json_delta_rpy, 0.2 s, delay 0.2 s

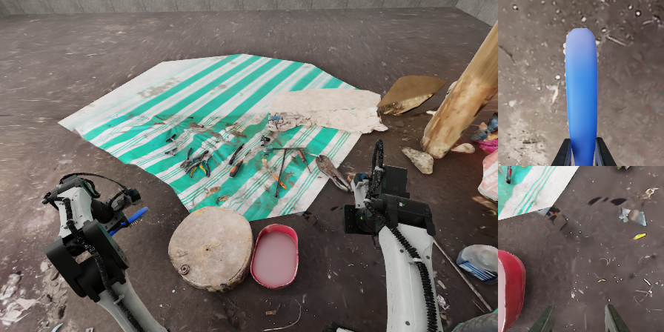R 264 -282 234, 45 -6 -89, -14 -99 -1, 40. L 405 429 91, 23 -19 -95, -78 -62 -6, 20. Camera -41 4 813, 68 -3 -73, -7 -100 -3

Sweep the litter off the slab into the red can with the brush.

{"right": {"grip": 0.42}, "left": {"position": {"x": -8.1, "y": -6.8, "z": -9.3}, "rotation": {"roll": -1.7, "pitch": 2.2, "yaw": -0.1}, "grip": 0.00}}
